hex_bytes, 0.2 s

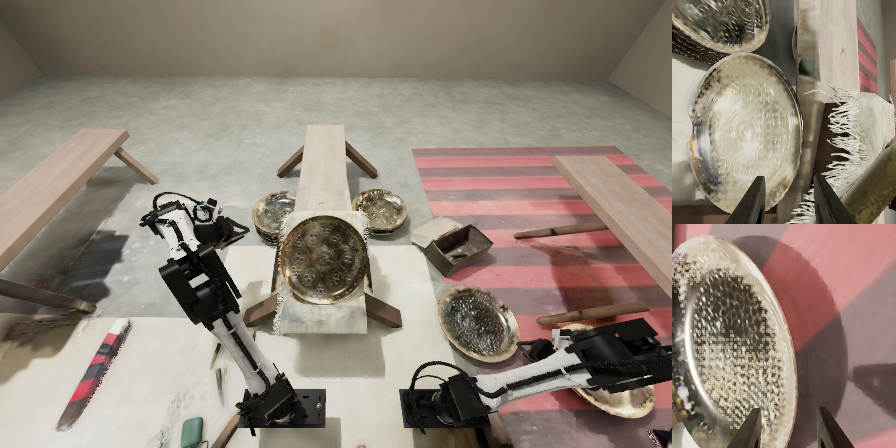R 600 881 249, -19 79 58, 61 56 -56, 35. L -280 632 513, 64 56 52, 65 -76 2, 31. Camera 949, 1 75 66, 100 -1 0

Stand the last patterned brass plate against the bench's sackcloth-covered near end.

7D87FD8938007F87FA9F0800800800800800800AA7
